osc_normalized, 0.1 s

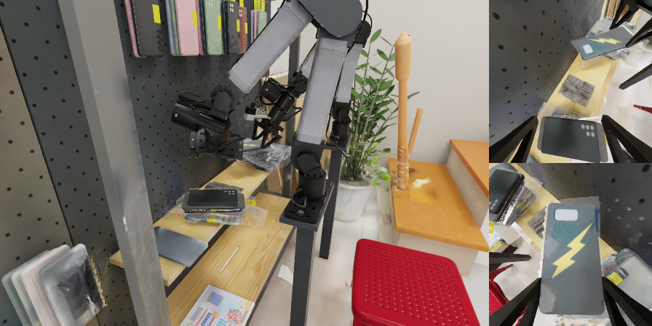R 263 -66 137, 43 41 -80, 70 -71 0, 82. L 279 207 182, 43 -63 -64, -87 -49 -10, 92. Camera -101 809 448, 40 -83 -39, -90 -43 -1

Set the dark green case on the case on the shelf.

[0.018, 0.037, 0.002, 0.003, 0.001, 0.104, -0.54, 0.012, -0.055, 0.005, 0.006, -0.003, -0.063, -1.00]
